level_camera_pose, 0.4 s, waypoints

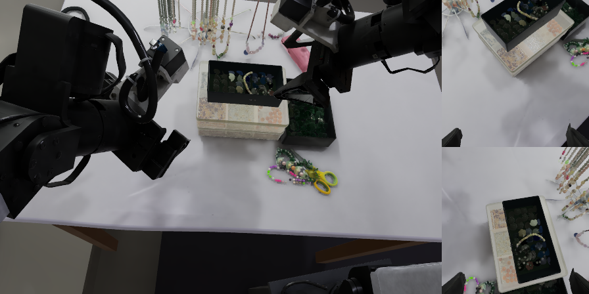R 136 369 310, -63 75 22, 23 -9 97, 91. L -53 395 218, 43 76 48, 75 -1 -66, 91. Camera 571, 8 90 42, 100 -9 0
R534592327437575522523491597091 L487599304543576548575499434091

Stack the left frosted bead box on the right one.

R536591326439575524526491596092
